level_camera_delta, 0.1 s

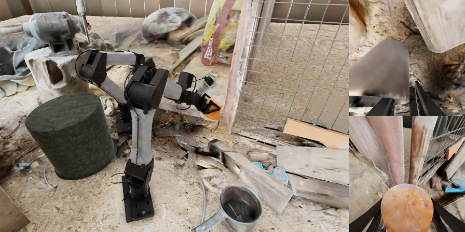R 184 528 810, 89 40 23, 27 -5 -96, 88. L -171 611 996, 7 99 9, 62 3 -78, 36. Camera 695, 0 59 80, 100 0 0

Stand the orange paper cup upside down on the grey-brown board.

R498495546504489499498 L500500500500500500499
